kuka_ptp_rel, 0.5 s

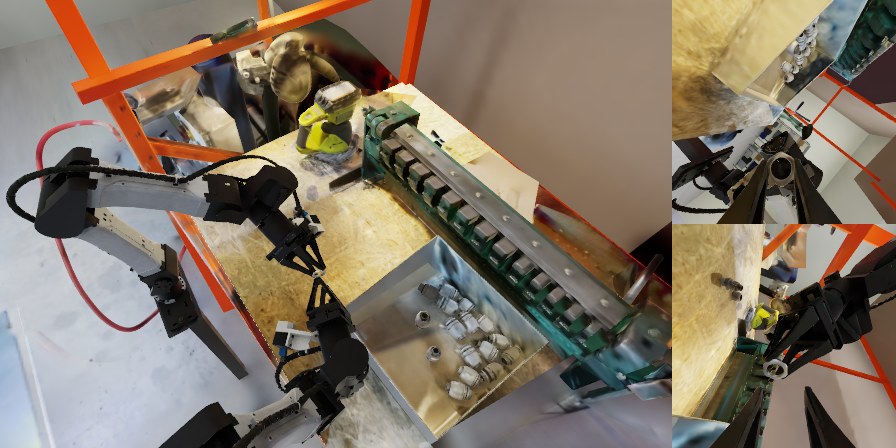R joints 11 82 23 54 -62 -113, 281 -27 197, 30 95 -4, -30 13 95, 39. L joints -15 76 46 -11 48 -89, 293 19 188, 29 -85 -44, 62 -19 76, 25. Camera 137 -301 875, 30 47 -83, 85 -52 1

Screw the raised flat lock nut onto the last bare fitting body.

R: PTP_REL {A1 0.15, A2 0.53, A3 0.03, A4 0.82, A5 0.27, A6 -0.09}
R: GRIP(37.9)
L: PTP_REL {A1 -0.21, A2 -0.10, A3 -0.16, A4 0.16, A5 -0.28, A6 -0.11}
L: GRIP(0.0)
